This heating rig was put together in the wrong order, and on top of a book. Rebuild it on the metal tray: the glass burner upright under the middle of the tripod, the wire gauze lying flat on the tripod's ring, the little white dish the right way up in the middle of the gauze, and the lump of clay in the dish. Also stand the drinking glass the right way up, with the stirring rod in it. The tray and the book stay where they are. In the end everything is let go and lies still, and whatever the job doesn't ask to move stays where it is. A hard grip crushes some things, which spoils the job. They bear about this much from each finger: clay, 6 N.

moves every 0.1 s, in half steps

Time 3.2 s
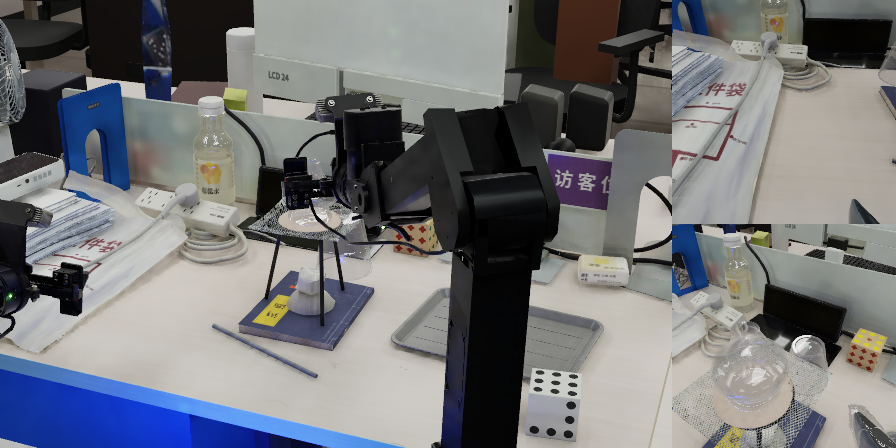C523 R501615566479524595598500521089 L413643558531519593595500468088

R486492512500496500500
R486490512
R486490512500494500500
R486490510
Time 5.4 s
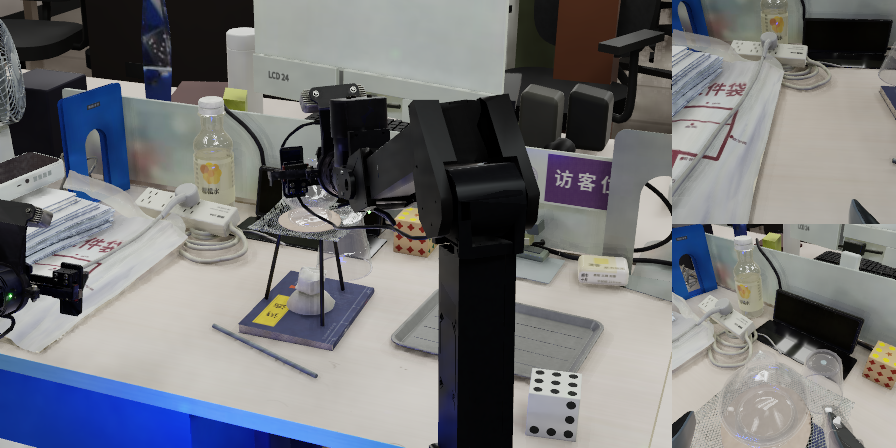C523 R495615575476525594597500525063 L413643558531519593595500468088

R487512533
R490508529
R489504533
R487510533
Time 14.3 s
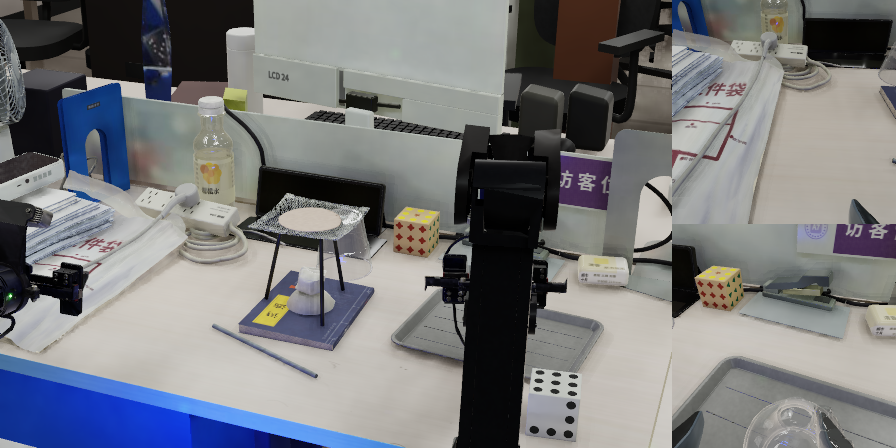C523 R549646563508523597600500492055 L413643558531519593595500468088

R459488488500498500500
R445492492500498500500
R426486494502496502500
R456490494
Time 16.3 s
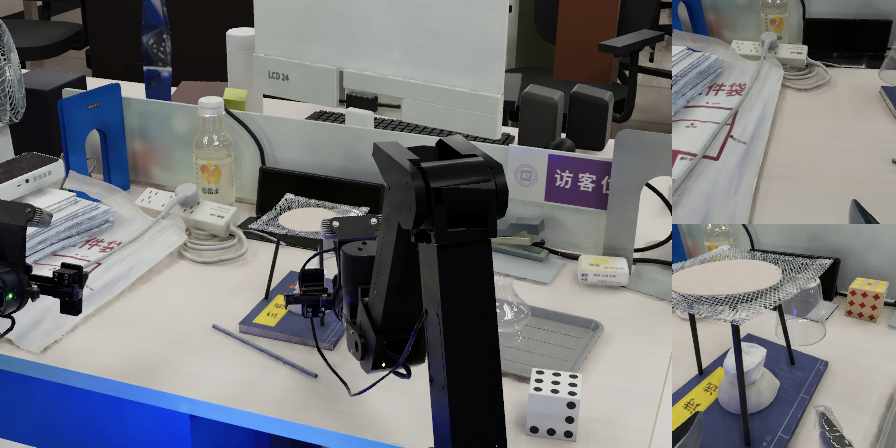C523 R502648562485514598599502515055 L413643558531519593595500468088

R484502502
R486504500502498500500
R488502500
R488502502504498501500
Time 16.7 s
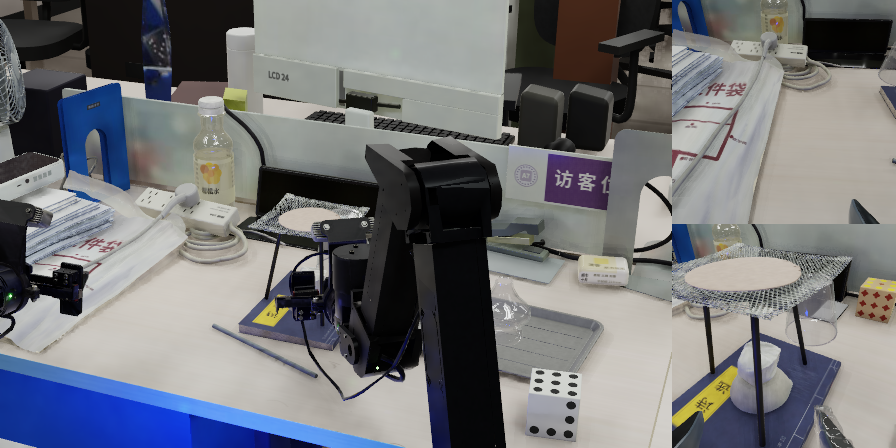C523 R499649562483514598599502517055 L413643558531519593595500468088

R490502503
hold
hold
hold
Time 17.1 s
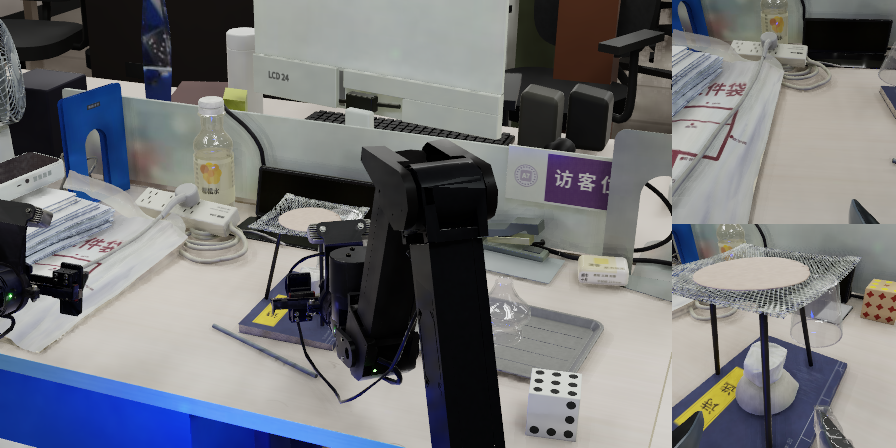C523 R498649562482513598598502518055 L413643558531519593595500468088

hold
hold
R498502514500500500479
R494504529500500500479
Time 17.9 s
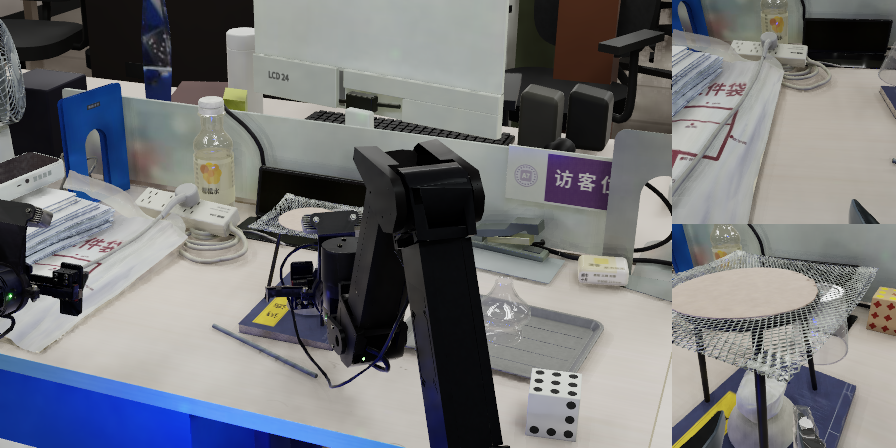C523 R496650572483511598599502517035 L413643558531519593595500468088

R497510520
R497510520
R498508518
R496508516
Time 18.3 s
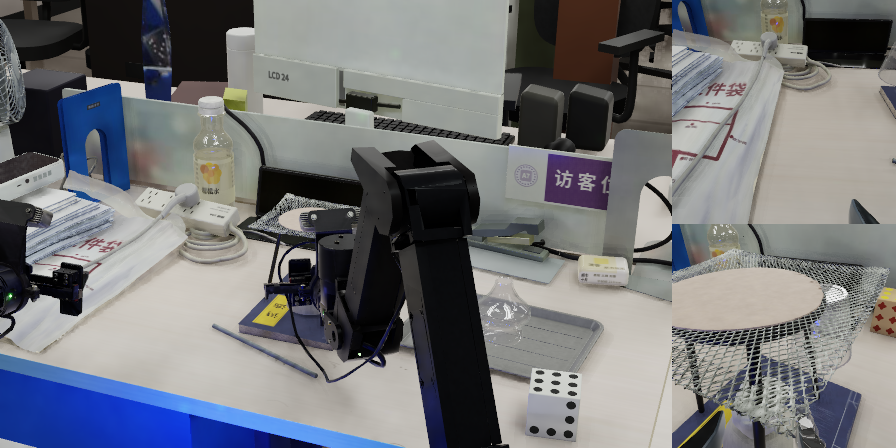C523 R495651575483512598599502516035 L413643558531519593595500468088

R498508516
R498508512
R499508510
R498506512
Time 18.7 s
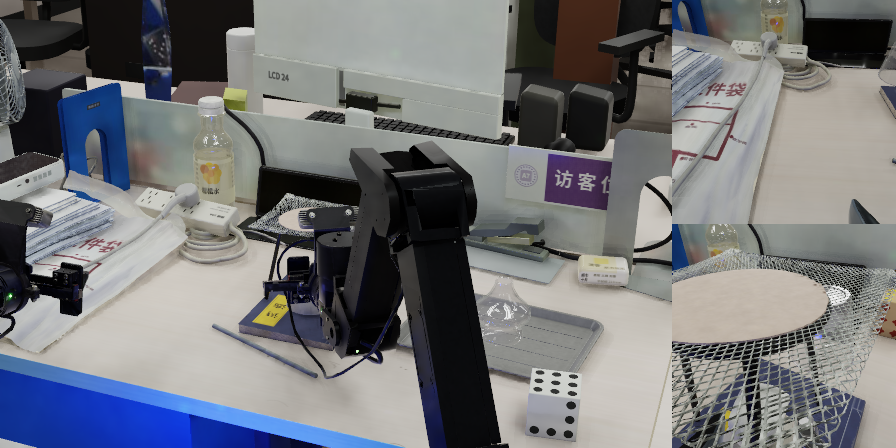C523 R495651578483512598599502516035 L413643558531519593595500468088

R499506508
R500506502
R500506500
R500506500
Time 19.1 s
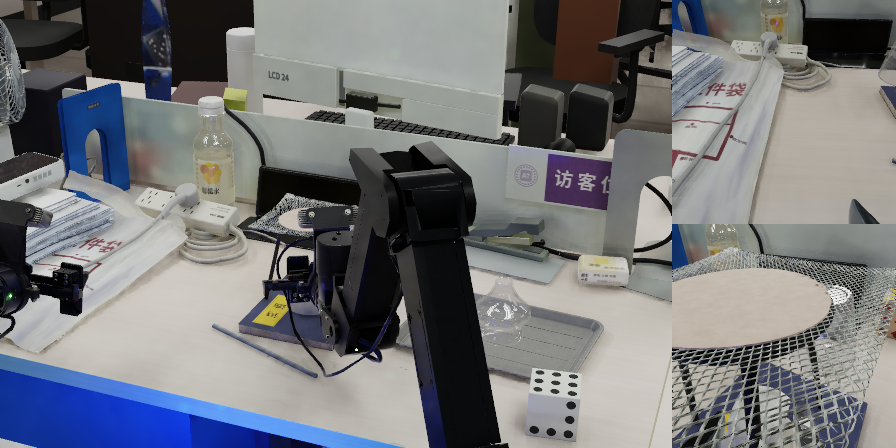C523 R495651579483512598599502517035 L413643558531519593595500468088

R500504500
hold
hold
hold
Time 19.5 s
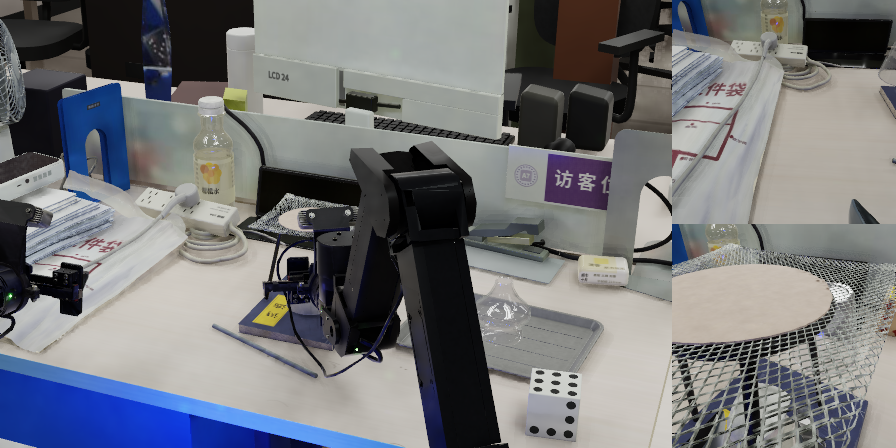C523 R495652579483513598599502517035 L413643558531519593595500468088

R502500500502500500465
R500500500502500500465
R500498500502500500480
hold
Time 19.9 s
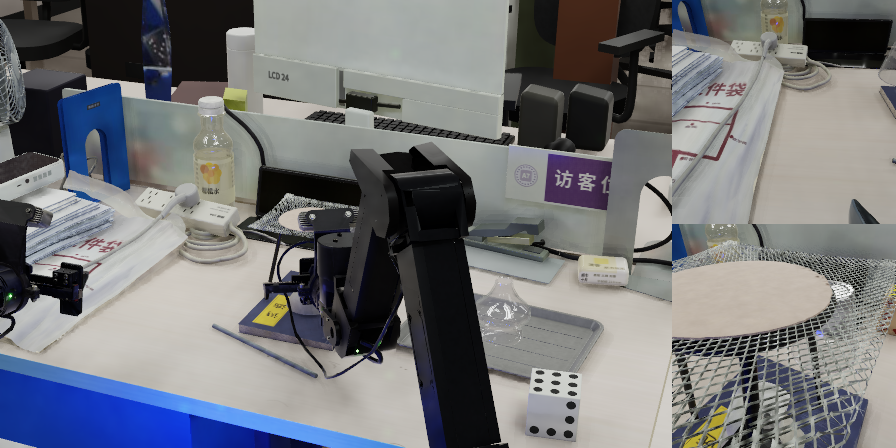C523 R495652579483513598598502517004 L413643558531519593595500468088

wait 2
R500480500 L519502507494500501500
R500464500 L539502513487500504500
R500442500 L554492521483496504500
R498424502 L563484527483492504500
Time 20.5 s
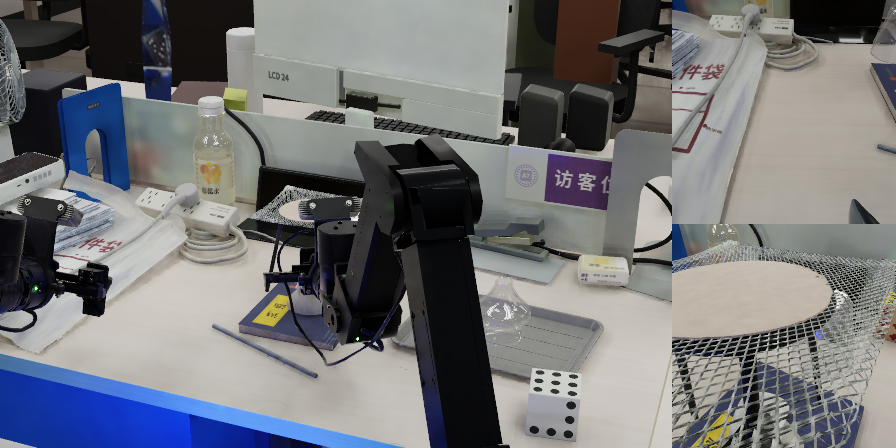C523 R495647578483514598598502517004 L421645560532533589594501466088

R498428502 L557486526486492502500
R504432499 L557490526484492502500
R513436496500502500497 L563496525479494503500
R517432496502504500497 L563500523477496503500
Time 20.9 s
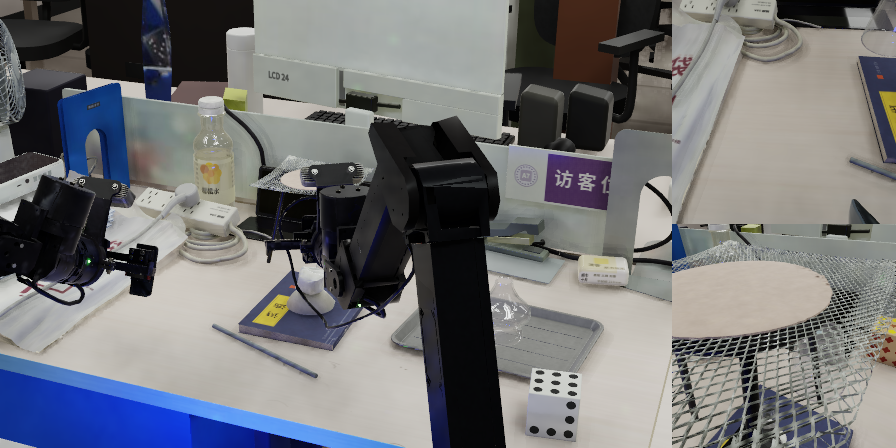C523 R496636578483514598599502517004 L434644565528545585595500468088

R533442492502510500497 L562504521475496505500
R548456488502514500497 L564506519475496507500
R558466486502516500497 L562506519475496509500
R567478483502518500497 L558508518475496509500
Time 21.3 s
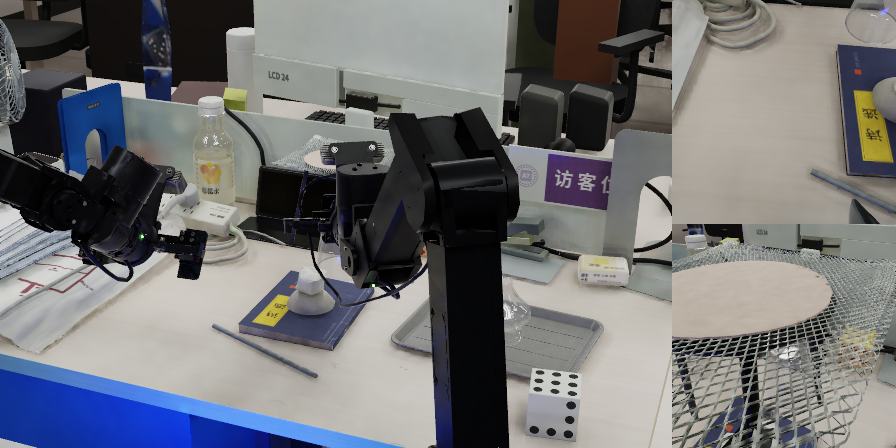C523 R505630576491514599600502509004 L447645569525559577595499469088

R571484480502518500497 L558508516475496509500
R578486478502520502497 L561508514475496509500
R553484485504514503497 L537508507483498506500
R551484485504514503497 L535508507481498505500
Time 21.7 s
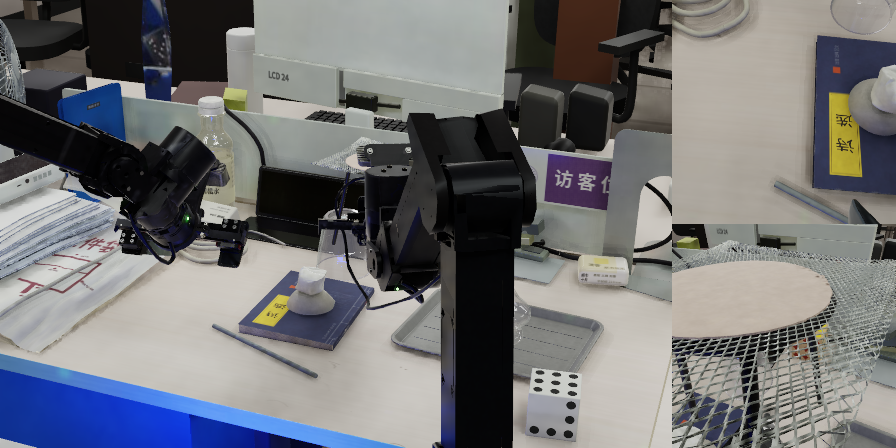C523 R517630572501515599600501499004 L458646573521569569596499471088

R561486480504516501497 L549506511479498507500
R576484478506520501497 L563506515475498509500
R556482486506516503497 L538508505481498507500
R555480485506516503497 L534508505481498507500
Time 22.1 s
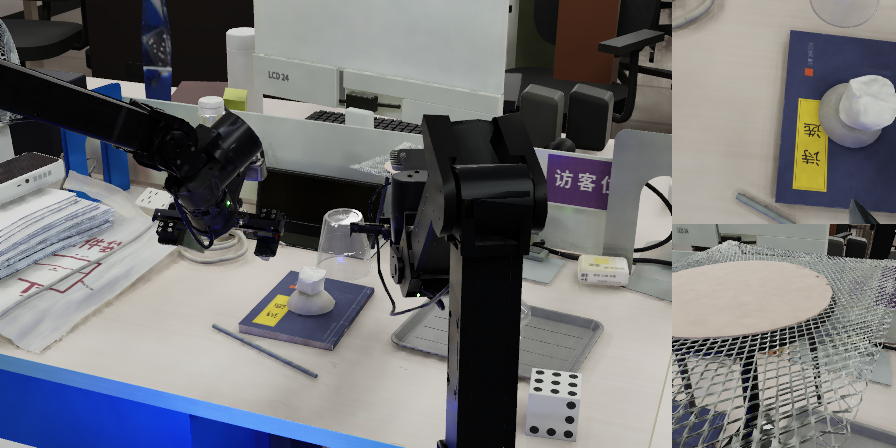C523 R528630568511515598599501489004 L468646576518578560596499472088

R559482482506516503497 L547506508479498509500
R574486478506520501497 L559506512475500509500
R555484485506516501497 L534508503481500507500
R555486485506516501497 L534508503481498509500
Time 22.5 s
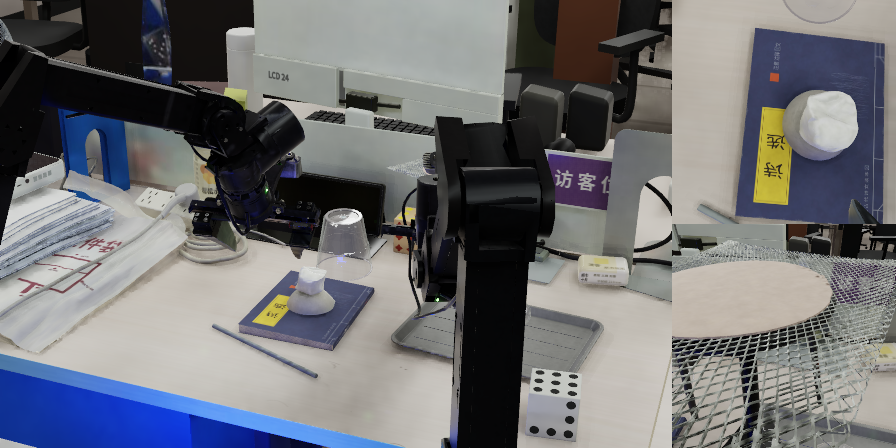C523 R539630565521515597598501478004 L479647579515585550596499472088

R561490480506514501497 L549504509476498511500
R565492479506516501497 L552506507477498509500
R559506484506516501497 L536508501476498511500
R548520486506512501497 L530506500481498509500
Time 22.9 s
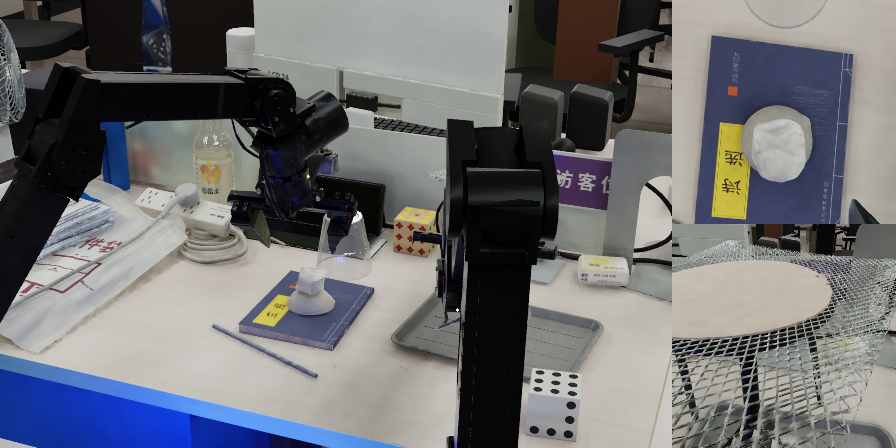C523 R551632561530514594595501469004 L490648583512591539596499474088

R534544490506508503497 L511506495487500508500
R515556496506504503497 L495504491493500505500
R502534502506500501497 L493498493
R502522502508500501497 L495496495
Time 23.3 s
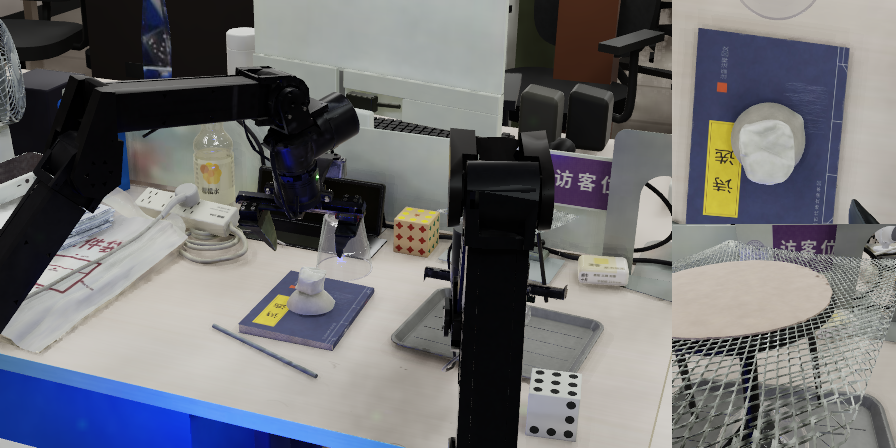C523 R554643559533515593594501466004 L491649583510593535596500473088

R501520504508500499497 L495496495
R502528502 L495496495
R502518502 L495496495
R502510502506500501497 L496494497
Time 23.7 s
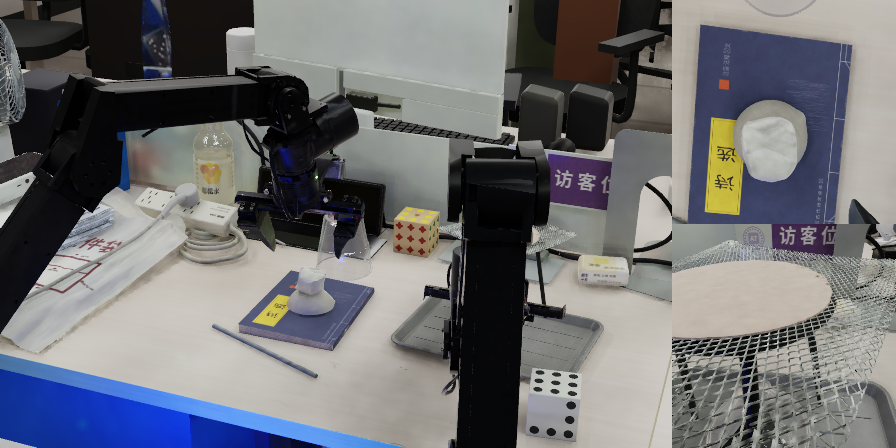C523 R554650560533515593594501466004 L490649582509593535596500474088

R500508502506500501497 L498496500
R500508500
R500506502
R500504502
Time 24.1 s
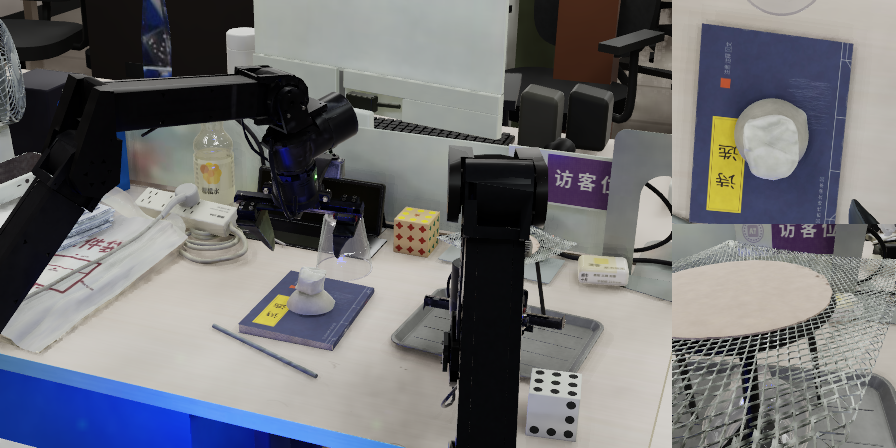C523 R554653559533514593594501466004 L490649582509593535596500474088

hold
R500498502
R500500502
hold
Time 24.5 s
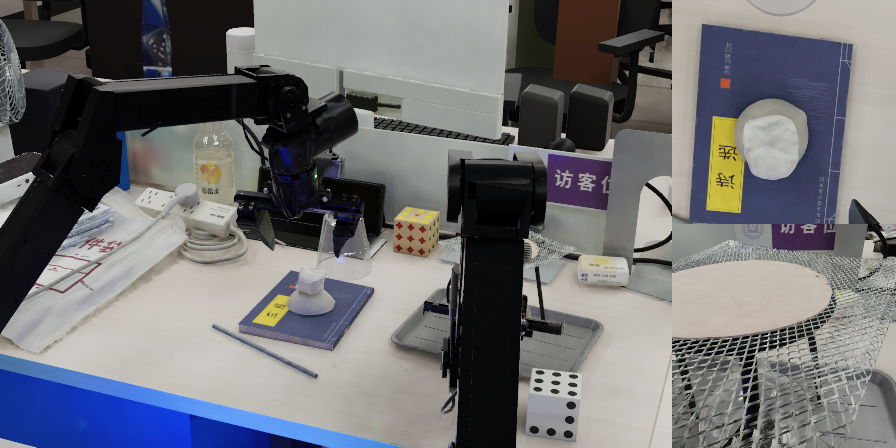C523 R554654560533514593594501466004 L490649582509593535596500474088

R500494502
R500494502
R500494502
R500494500
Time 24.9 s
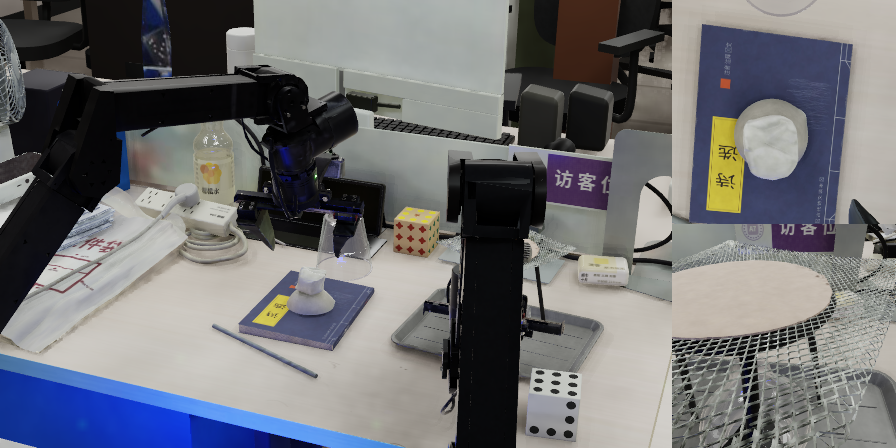C523 R554654560533513593594502466004 L490649582509593535596500474088

R500496500
hold
hold
hold
hold
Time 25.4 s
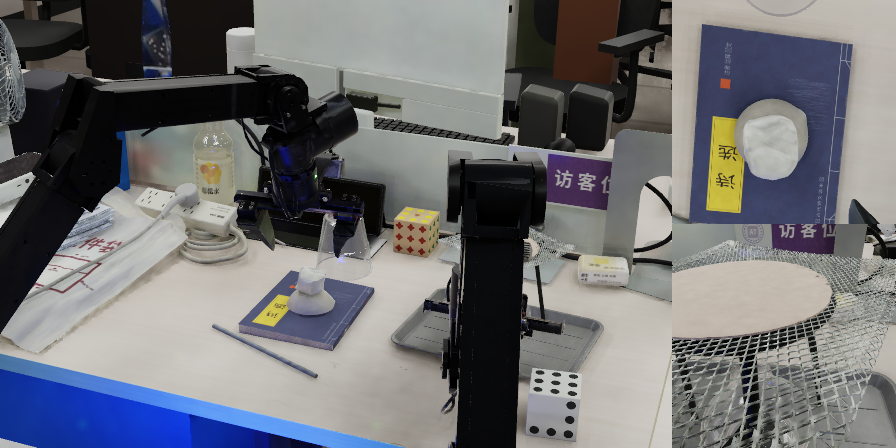C523 R554654560533513593594502466004 L490649582509593535596500474088

R500500500500500500533 L500500500500500500468
R500500500500500500533 L500500500500500502468
R500504500498500500523 L500500500500500500481
R500508498496500499505
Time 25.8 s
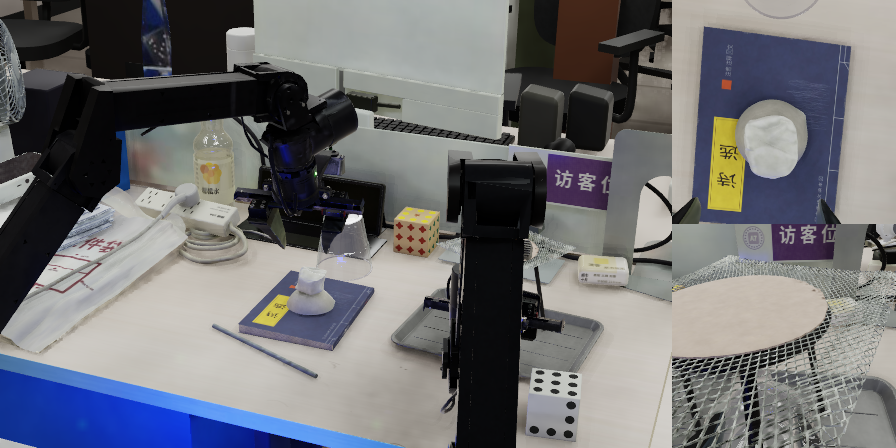C523 R554653560533511594594502466035 L490648582509593535596500474057

R500508498 L500506498
R500508500
R500506500
R496498487 L505512505
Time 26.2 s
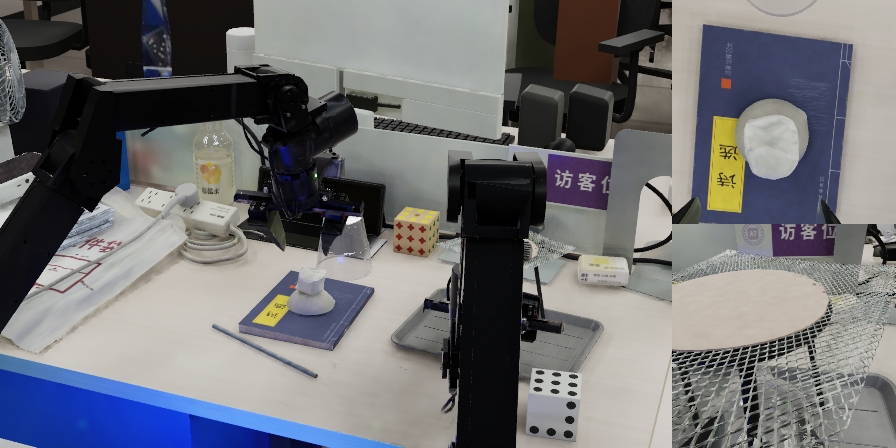C523 R554653560533512594594502466035 L490648582509593535596500474057

R491492475 L509524511
R484480455 L510542517
R481476445 L509554519
R487482460 L506542515
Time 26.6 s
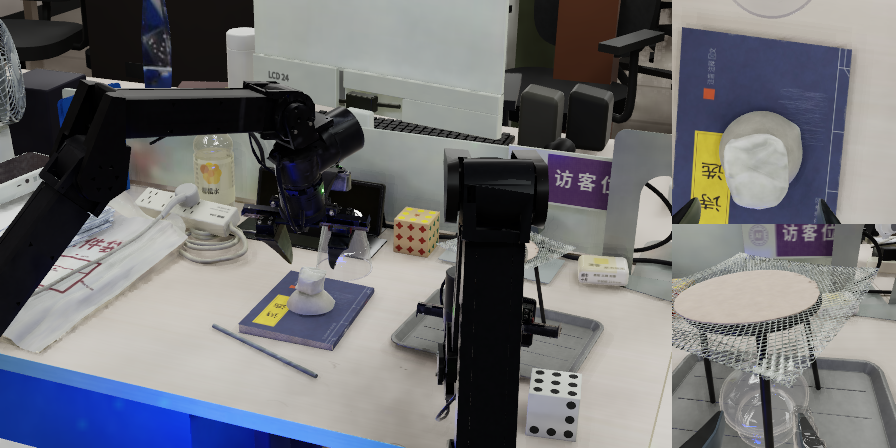C523 R551651551532513594595502468035 L492655584509593535596500474057

R490484468 L503530510
R490484466 L503524508
R490484468 L503524508
R494490473 L501522506
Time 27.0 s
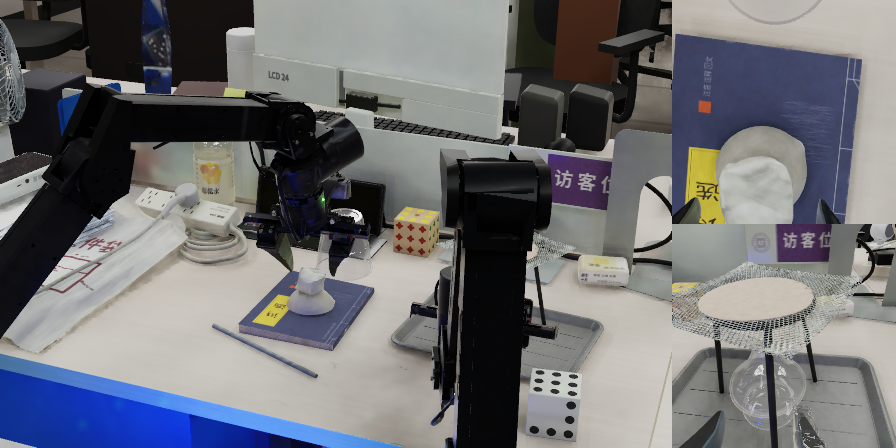C523 R549647546532512594595502468035 L492658586509593536597500474057

R495494477 L501520504
R498498488 L500514502
R497498490 L500514500
R498496488 L500512500
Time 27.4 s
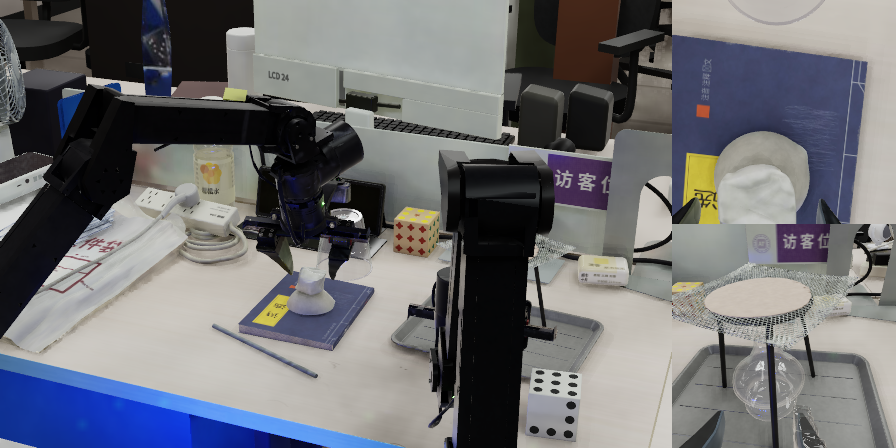C523 R548646543532512594595502467035 L492660587509593536597500474057

R498494486 L500512502
R498496486 L500512502
R496496485 L500514500
R497498490 L500512500
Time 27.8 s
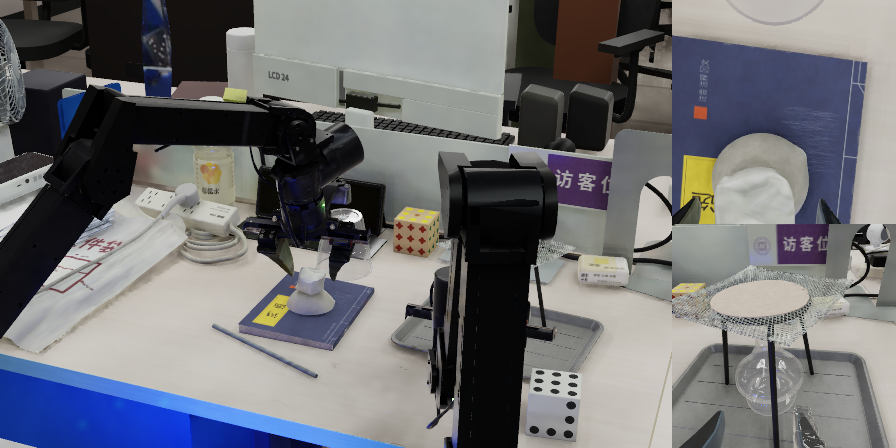C523 R547645540532512594595502468035 L492660587510593536597500474057

R501500496 L500510500
L500508500
L500508500
L500508500
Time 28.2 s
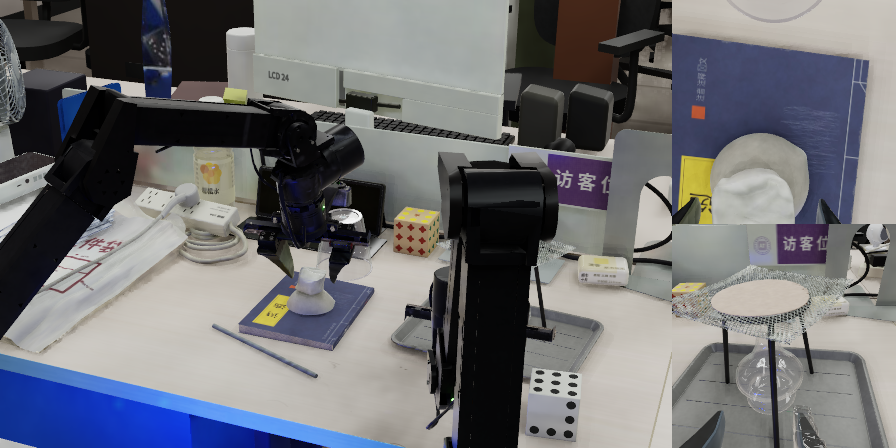C523 R547645540532512594595502467035 L492661587509593535597500474057

L500504500
hold
hold
hold
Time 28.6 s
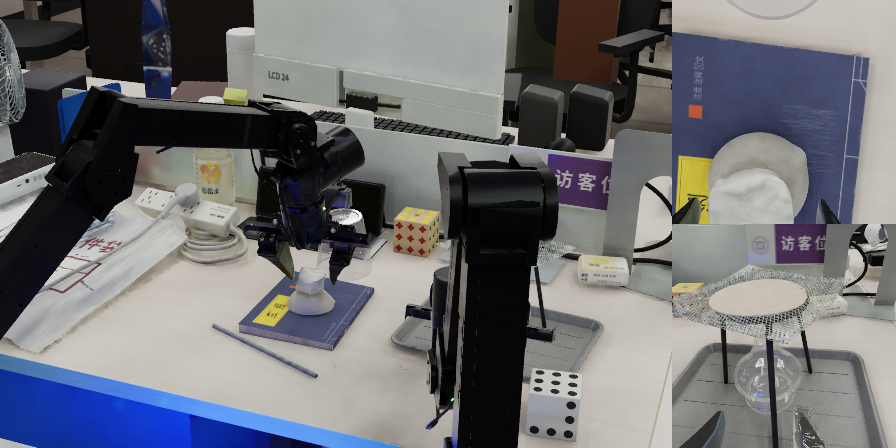C523 R547645540533512594594502467035 L493661587509593535596500474057

L500500500500502500476
L500500500500502500476
L500500500500500500487
hold
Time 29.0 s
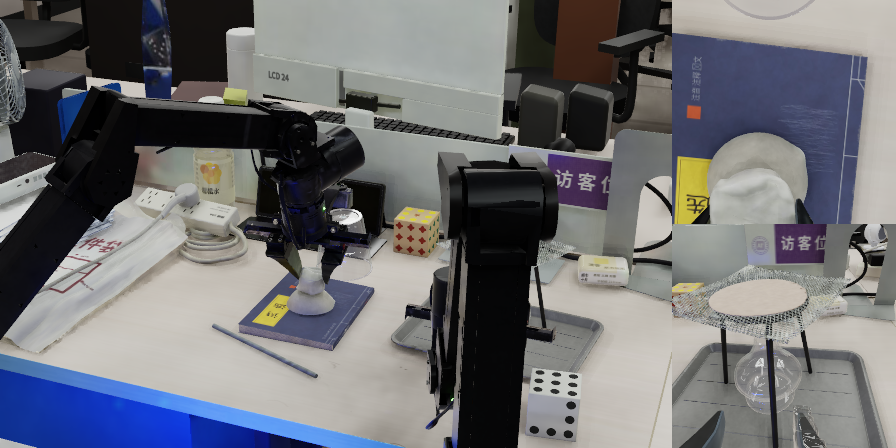C523 R547645540533512594594502467035 L493661587510593535596500473035

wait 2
L500492498
L499486494
L500482474500494502500
L500480458500490502500
